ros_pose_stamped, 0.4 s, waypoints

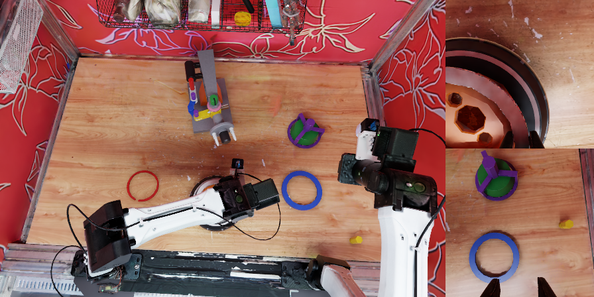R 266 -341 224, 48 -4 -88, -9 -100 0, 33. L 191 -59 84, 26 -1 -97, -3 -100 0, 12. Camera 24 -38 890, 38 2 -93, 5 -100 -1
right_pose: {position: {x: 0.2664, y: -0.3407, z: 0.2236}, orientation: {x: 0.968, y: -0.043, z: 0.246, w: 0.009}}
right_gripper: {position: 0.0326}
left_pose: {position: {x: 0.1905, y: -0.0590, z: 0.0841}, orientation: {x: 0.991, y: -0.017, z: 0.132, w: 0.002}}
left_gripper: {position: 0.0118}

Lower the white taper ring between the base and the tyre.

right_pose: {position: {x: 0.2665, y: -0.3408, z: 0.2235}, orientation: {x: 0.968, y: -0.043, z: 0.246, w: 0.009}}
right_gripper: {position: 0.0321}
left_pose: {position: {x: 0.1914, y: -0.0575, z: 0.0841}, orientation: {x: 0.991, y: -0.016, z: 0.131, w: 0.001}}
left_gripper: {position: 0.0240}
